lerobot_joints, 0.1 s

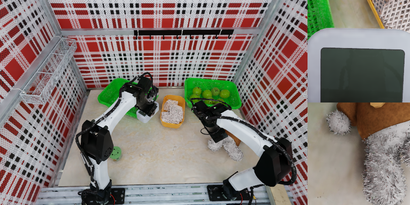R joints 28 84 71 -76 31 98, 261 -265 163, 26 -45 -85, -93 -36 -9, 90. L joints -28 106 103 -62 3 10, 389 86 188, 33 -24 -91, -63 -78 -3, 71. Camera -157 71 883, 65 -2 -76, -3 -100 0
{"right_j1.pos": 28.4, "right_j2.pos": 84.4, "right_j3.pos": 71.1, "right_j4.pos": -75.9, "right_j5.pos": 31.5, "right_j6.pos": 98.1, "right_grip.pos": 97, "left_j1.pos": -28.3, "left_j2.pos": 106.4, "left_j3.pos": 103.3, "left_j4.pos": -61.9, "left_j5.pos": 2.8, "left_j6.pos": 10.4, "left_grip.pos": 76}

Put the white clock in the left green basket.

{"right_j1.pos": 30.4, "right_j2.pos": 84.7, "right_j3.pos": 66.0, "right_j4.pos": -80.5, "right_j5.pos": 32.9, "right_j6.pos": 105.8, "right_grip.pos": 98, "left_j1.pos": -20.4, "left_j2.pos": 118.2, "left_j3.pos": 120.4, "left_j4.pos": -63.4, "left_j5.pos": 7.4, "left_j6.pos": 15.9, "left_grip.pos": 32}
